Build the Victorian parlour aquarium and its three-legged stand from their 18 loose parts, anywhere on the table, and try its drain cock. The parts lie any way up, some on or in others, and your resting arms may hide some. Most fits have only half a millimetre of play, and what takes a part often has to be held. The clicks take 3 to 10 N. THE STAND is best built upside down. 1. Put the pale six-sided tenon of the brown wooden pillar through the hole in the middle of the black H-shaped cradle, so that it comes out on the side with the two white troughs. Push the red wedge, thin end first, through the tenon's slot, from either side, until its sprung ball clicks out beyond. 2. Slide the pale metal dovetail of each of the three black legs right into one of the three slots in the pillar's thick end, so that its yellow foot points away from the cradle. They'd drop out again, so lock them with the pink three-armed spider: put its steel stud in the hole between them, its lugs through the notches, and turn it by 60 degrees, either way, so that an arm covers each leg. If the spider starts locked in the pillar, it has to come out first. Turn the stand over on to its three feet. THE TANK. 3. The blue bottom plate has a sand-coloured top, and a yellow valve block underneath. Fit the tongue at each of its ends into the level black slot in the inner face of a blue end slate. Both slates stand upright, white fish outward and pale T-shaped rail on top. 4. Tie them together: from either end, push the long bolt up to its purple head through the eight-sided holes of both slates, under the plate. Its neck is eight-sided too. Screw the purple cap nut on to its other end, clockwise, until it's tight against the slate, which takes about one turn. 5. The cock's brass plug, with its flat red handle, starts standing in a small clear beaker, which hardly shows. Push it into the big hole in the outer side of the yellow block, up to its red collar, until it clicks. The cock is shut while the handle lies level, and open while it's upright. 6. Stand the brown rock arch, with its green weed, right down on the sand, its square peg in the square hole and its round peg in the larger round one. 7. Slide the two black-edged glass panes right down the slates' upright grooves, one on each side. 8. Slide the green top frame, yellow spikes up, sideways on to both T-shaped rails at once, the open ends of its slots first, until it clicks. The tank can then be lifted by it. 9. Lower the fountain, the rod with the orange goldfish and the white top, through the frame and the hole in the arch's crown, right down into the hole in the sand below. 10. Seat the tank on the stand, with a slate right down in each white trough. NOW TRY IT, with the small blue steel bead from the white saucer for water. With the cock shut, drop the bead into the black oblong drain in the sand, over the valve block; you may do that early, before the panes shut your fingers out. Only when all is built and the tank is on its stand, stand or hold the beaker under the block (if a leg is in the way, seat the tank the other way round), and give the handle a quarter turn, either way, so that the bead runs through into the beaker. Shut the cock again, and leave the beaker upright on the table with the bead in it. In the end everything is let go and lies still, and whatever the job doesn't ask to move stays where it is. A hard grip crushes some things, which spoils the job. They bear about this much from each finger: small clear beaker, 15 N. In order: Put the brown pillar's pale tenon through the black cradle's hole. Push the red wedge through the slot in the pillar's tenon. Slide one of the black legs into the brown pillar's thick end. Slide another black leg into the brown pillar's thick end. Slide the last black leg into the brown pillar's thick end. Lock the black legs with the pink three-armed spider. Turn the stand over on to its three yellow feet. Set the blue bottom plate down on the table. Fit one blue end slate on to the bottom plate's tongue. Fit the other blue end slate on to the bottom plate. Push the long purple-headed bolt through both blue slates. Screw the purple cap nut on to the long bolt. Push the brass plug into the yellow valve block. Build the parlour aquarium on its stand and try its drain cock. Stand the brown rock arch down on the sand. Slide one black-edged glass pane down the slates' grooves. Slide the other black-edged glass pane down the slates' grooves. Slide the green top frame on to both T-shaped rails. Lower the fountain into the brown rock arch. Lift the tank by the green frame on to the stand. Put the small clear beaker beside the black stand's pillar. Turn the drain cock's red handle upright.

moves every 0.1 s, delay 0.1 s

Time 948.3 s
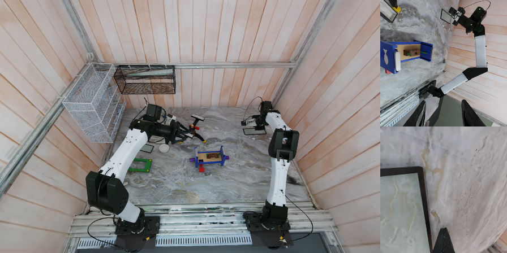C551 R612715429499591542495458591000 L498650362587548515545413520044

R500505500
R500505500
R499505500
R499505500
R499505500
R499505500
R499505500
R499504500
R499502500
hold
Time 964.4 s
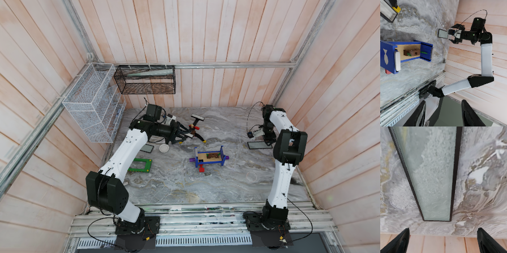C551 R621708395526597499495502600083 L498650362587548515545413520044

R501491522510500498500
R501491522509500498500
R501491522509500498500
R502491521509499498500
R501492519509499499500
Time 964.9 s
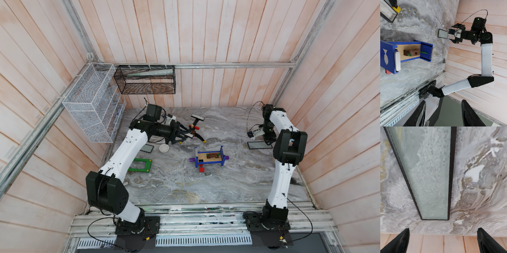C551 R621707396526596500495501600083 L498650362587548515545413520044

R501493519508500499500
R501493519508500499500
R500493519509499499500
R500493519509499499500
R500493519509499499500
R500493519508499499500
R500493519508499499500
R500493519508499499500
R500493519508499499500
R500493519508499499500
R500494517508500499500
R500496513506500499500
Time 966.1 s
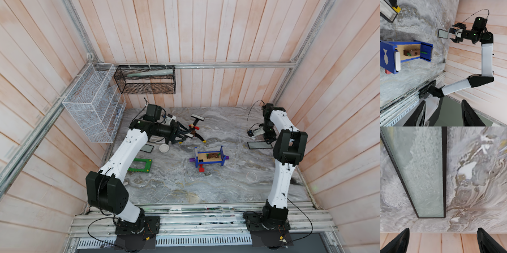C551 R622706398527596503495498600083 L498650362587548515545413520044

R500498508504500499500
R499498505
R499499504
R499499503
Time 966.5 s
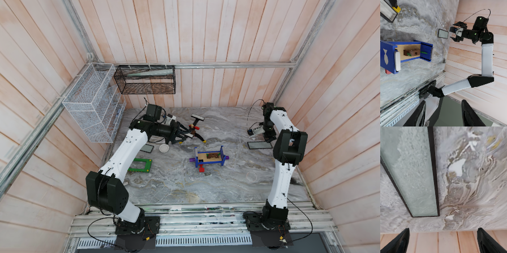C551 R622706400527596506495495600083 L498650362587548515545413520044

R499499503
R499499502
R499499502
R499499502
R499499502
R499499502
R499499502
R499499502
R499499502
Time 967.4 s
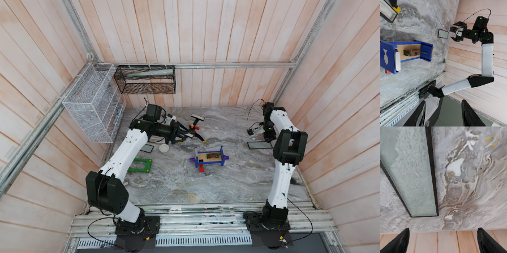C551 R622706400527596507495494600083 L498650362587548515545413520044

hold
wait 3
R499500496498500500500
R498502490495500501500
R498503487494500501500
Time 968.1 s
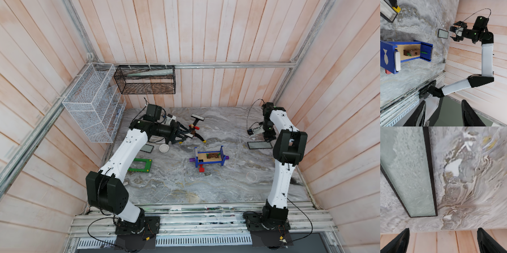C551 R622706400528596507495494600083 L498650362587548515545413520044

R499503488494500501500
R499503491496500501500
R499502493497500501500
R499502494
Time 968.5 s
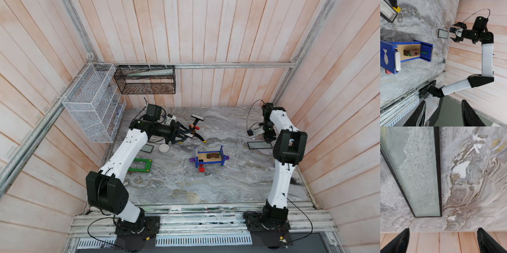C551 R621706398527596504495497600083 L498650362587548515545413520044

R500502494
R499502494
R500502494
R499502494
R499502494
R499502494
R500502494
R500502495
R500501495
R500501496
R500501496
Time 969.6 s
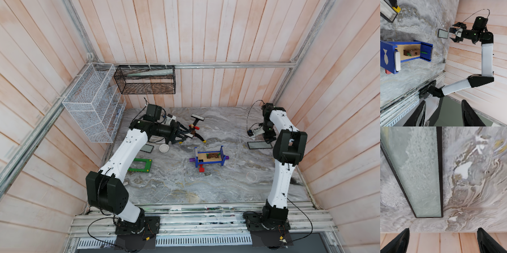C551 R621706398527596503495498600083 L498650362587548515545413520044

R500501496
R500501496
R500501496
R500501496
R500501496
R500501497
R500500498
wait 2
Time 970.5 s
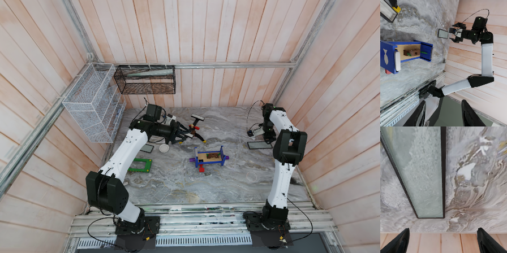C551 R621707397527596502495499600083 L498650362587548515545413520044

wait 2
R501506492
R503511486502500501500
R503508487503500501500
R506498497508500500500
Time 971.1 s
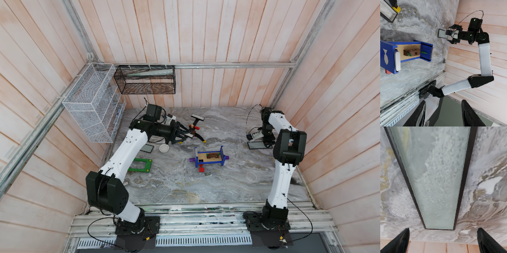C551 R620715390525597495495507600083 L498650362587548515545413520044

R509490508512500499500
R509492507511500499500
R508493507508500499500
R507495508507500500500
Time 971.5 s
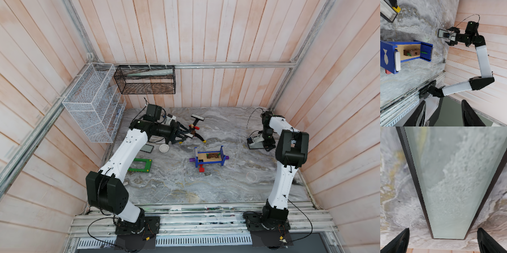C551 R621716389526597499495502600083 L498650362587548515545413520044

R507495508507500500500
R507497507506500500500
R507499506505500500500
R507501505504500500500
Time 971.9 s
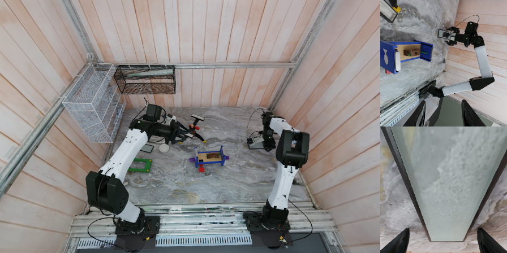C551 R622716390526597501495500600083 L498650362587548515545413520044

R507501504503500500500
R507501504503500500500
R507501504503500500500
R507501504503500500500
R507501504503501500500
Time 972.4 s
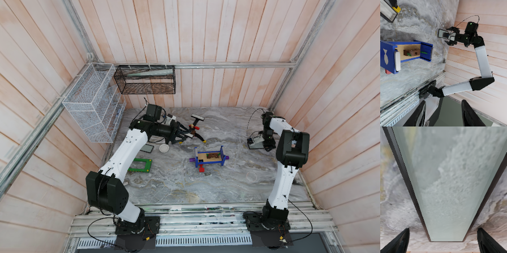C551 R622716390526597502494500600083 L498650362587548515545413520044

R507501504503501500500
R507501504503501500500
R506501504504501500500
R507501504504501500500
R507501504503501500500
R507501504503501500500
R507501504503501500500
R507501504503501500500
R507501504503501500500
R507501504503501500500
R506501504
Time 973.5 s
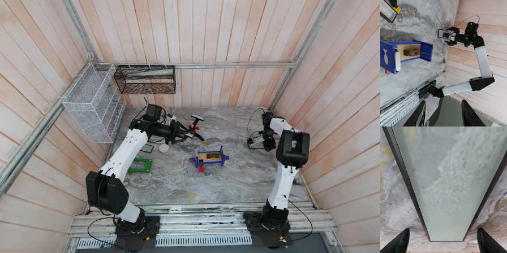C551 R622716390526596502495499600083 L498650362587548515545413520044

R504502503
R502502502
R500502502
R500502502
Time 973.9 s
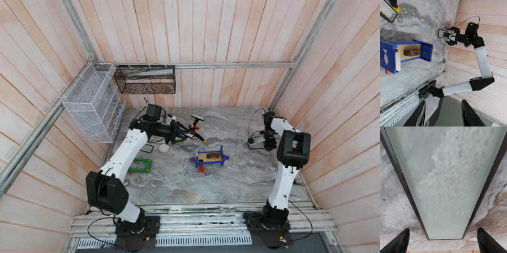C551 R624716391526596504495497600083 L498650362587548515545413520044

R500502502
R500502502
R500502502
R500502502
R500502501
R500502501
R501502501
R501502502
R500502501
R501502501
R501502501
R501502501
R501502501
R501502501
R501502501
R501502501501500500460
R501502501501500500460
R500501503501500500476
R498501503501500501487
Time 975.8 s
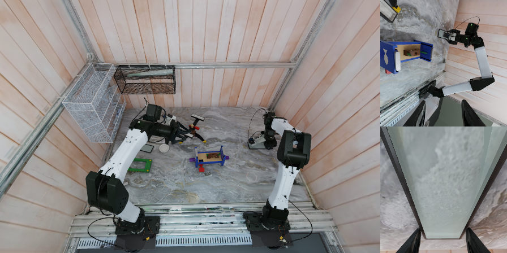C551 R624716390527596504495498600055 L498650362587548515545413520044

R498501503501500501487
R498502503501500501487
R498502503
R498502503
R498502503
R498502503
R498501503
R498501503
R498502503
R498501503
R498501503
R498501503
R498501503
R498502503
R498501503
R498488502 L504508505504506501500
R498475502 L508515509508513502500
R496462502 L512521513512518502500
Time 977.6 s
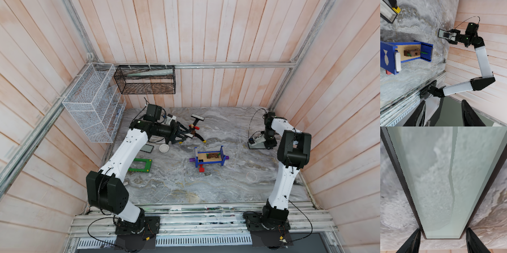C551 R624716391526596505495496600055 L499651364586549513546413516044

R495451500501499500490 L514523513514522501500
R484449493501496499490 L513518509515522499493
R473449487501494499490 L513513507515521497493
R467447486503492499490 L512510503513519496500
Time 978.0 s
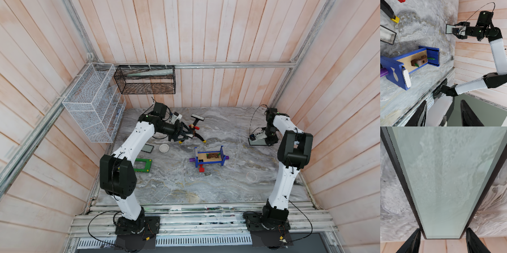C551 R623708393525597507495494600055 L501660370587550503550413498038

R459449486504490499490 L512510502512518496500
R457455485504490499490 L513511502512518495500
R457460484504490499490 L513512503511518495500
R470468486503493499490 L510507500508513495500
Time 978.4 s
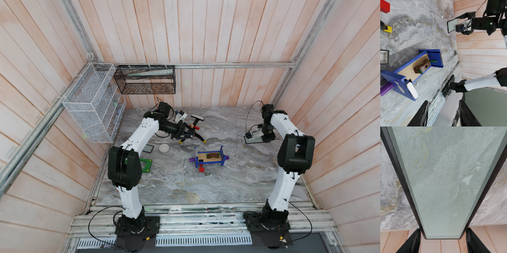C551 R612698391524596515485489598055 L504664372588548496547413482038

R470467486503493500490 L513506498506510496500
R468465486504492500490 L516506495504509496500
R461462485505491500490 L520508497504509496500
R468466486505493499490 L516508499503507496500
